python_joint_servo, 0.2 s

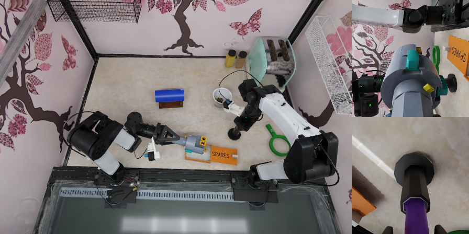R joints 15 81 61 -71 0 -33, 219 -251 119, -3 0 -100, 72 -70 -2, 35. L joints -29 96 13 81 76 92, 141 39 148, -26 -97 -2, 2 2 -100, 34. Camera -130 20 875, 46 3 -89, 3 -100 -2
right.servo_j([0.261, 1.416, 1.066, -1.241, -0.007, -0.570])
right.gripper.move(0.035)
left.servo_j([-0.500, 1.668, 0.229, 1.420, 1.322, 1.602])
left.gripper.move(0.034)

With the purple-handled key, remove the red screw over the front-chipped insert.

right.servo_j([0.264, 1.436, 1.029, -1.181, -0.007, -0.579])
right.gripper.move(0.036)
left.gripper.move(0.000)
